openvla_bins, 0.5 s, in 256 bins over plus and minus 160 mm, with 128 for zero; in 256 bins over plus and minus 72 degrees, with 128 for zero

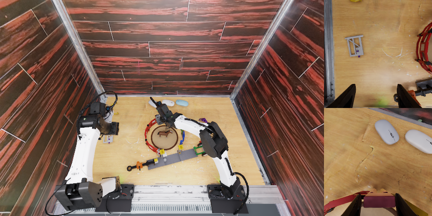R -11 63 987, -28 -5 96, 91 -33 25, 52. L -279 124 765, 0 28 96, 100 1 0, 59. Camera 911, 0 -62 -78

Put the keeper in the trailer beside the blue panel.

137 128 108 126 128 125 141 128 128 128 128 128 128 159
